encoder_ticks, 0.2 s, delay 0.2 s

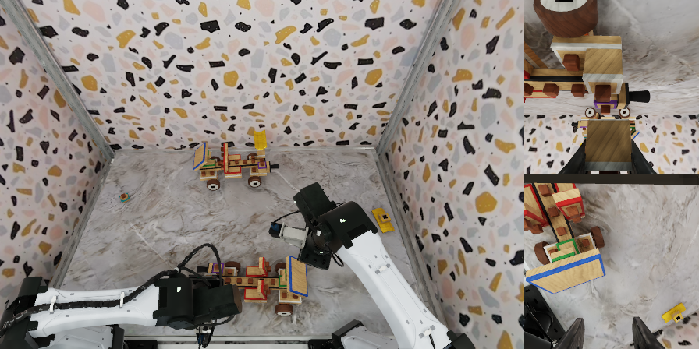R joints 27 70 79 -85 1 -45, 194 -206 224, 24 11 -97, 93 -31 19, 45. L joints -80 83 62 -59 -38 105, 152 54 144, 64 -1 -77, 2 100 0, 31. Camera -118 -107 907, 63 2 -77, 0 -100 -3
2358,2839,2941,1083,2055,1531,45,1143,2992,2749,1381,1614,3238,31

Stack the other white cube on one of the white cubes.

2358,2839,2941,1083,2055,1531,45,1141,2992,2736,1411,1645,3247,0
